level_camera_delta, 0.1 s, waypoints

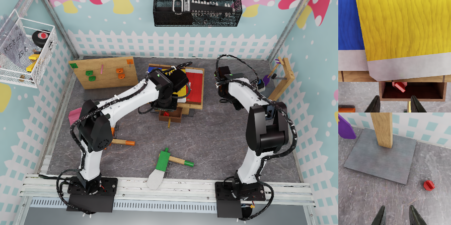R 352 789 495, 72 68 17, 25 -2 -97, 29. L -18 776 459, 1 97 25, 99 2 -12, 36. Camera 922, 0 87 48, 100 0 0

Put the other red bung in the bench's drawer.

R499518460497501519502 L502484496502499497499
